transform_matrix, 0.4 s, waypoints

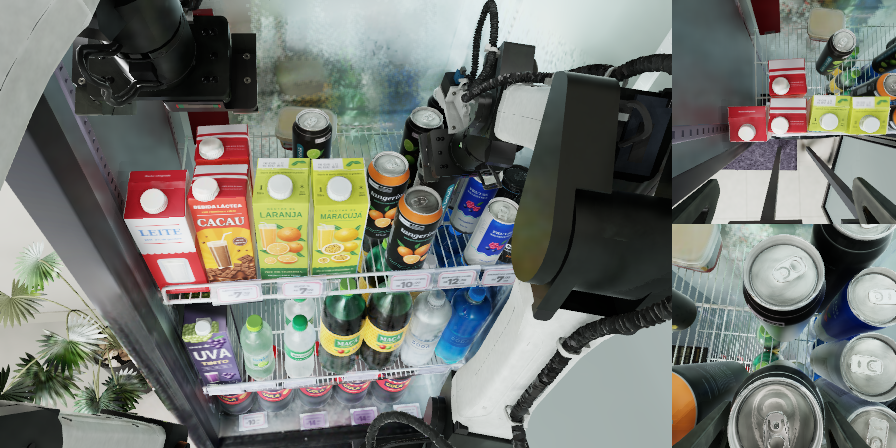R 406 -236 146, 55 5 -83, 9 -100 -1, 66. L 274 101 370, 50 -1 -87, -1 -100 1, 94. Camera -97 17 654, 61 -11 -79, -10 -99 6
right matrix: 0.827 0.089 0.555 0.406 0.071 -0.996 0.054 -0.236 0.557 -0.006 -0.830 0.146; gripper: 0.066
left matrix: 0.867 -0.015 0.497 0.274 -0.010 -1.000 -0.012 0.101 0.497 0.006 -0.868 0.370; gripper: 0.094

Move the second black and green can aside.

right matrix: 0.767 0.066 0.639 0.421 0.062 -0.998 0.029 -0.239 0.639 0.017 -0.769 0.261; gripper: 0.046
left matrix: 0.868 -0.015 0.497 0.274 -0.011 -1.000 -0.012 0.101 0.497 0.005 -0.868 0.370
